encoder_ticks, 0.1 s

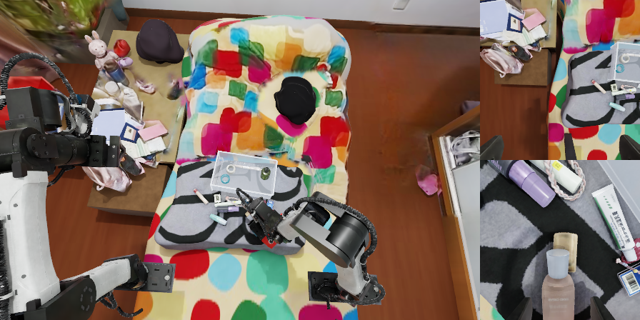R joints 52 121 37 15 2 5, 207 -52 57, 25 27 -93, 73 -68 0, 46. L joints 13 77 98 -84 6 11, 276 352 478, 45 -1 -89, -1 -100 0, 94. Camera 26 17 1016, 41 1 -91, 5 -100 1
2640,3426,2473,2219,2070,2102,46,2190,2930,3166,1089,2118,2177,94

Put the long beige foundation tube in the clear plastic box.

2646,3491,2486,2268,2071,2103,47,2190,2930,3166,1089,2118,2177,94
